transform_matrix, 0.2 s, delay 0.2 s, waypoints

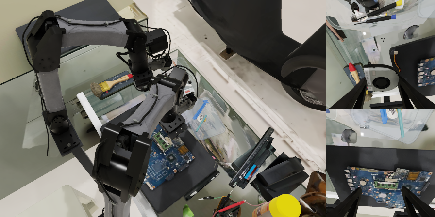R 312 -16 94, 5 4 -100, 11 -99 -3, 83. L 338 188 98, 6 -1 -100, -22 -97 0, 63. Camera 78 -343 872, 29 43 -85, 84 -55 0
right matrix: 0.992 0.112 0.051 0.312 0.110 -0.993 0.039 -0.016 0.055 -0.033 -0.998 0.094; gripper: 0.083
left matrix: 0.973 -0.224 0.058 0.338 -0.224 -0.975 -0.010 0.188 0.059 -0.004 -0.998 0.098; gripper: 0.063

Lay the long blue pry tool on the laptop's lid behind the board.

right matrix: 0.978 0.196 0.069 0.346 0.194 -0.981 0.028 -0.016 0.073 -0.014 -0.997 0.090; gripper: 0.080
left matrix: 0.970 -0.236 0.059 0.338 -0.236 -0.972 -0.010 0.188 0.059 -0.004 -0.998 0.098; gripper: 0.053
